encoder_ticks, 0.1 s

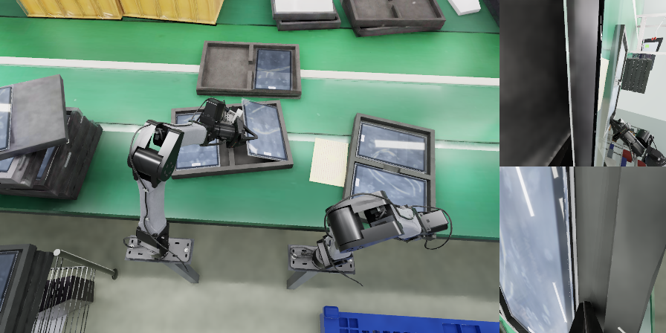R joints -74 78 33 -26 -27 33, 147 -482 27, 52 -15 -84, -82 19 -54, 0. L joints -20 116 68 5 51 -53, 400 -22 77, 15 -88 -45, 7 -44 90, 9. Camera -195 -30 963, 47 2 -88, 6 -100 1
1201,2940,2429,1753,1743,2426,0,1822,3371,2818,2105,2631,1448,9

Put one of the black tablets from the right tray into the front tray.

1190,2961,2385,1834,1659,2430,0,1822,3371,2818,2105,2631,1448,0
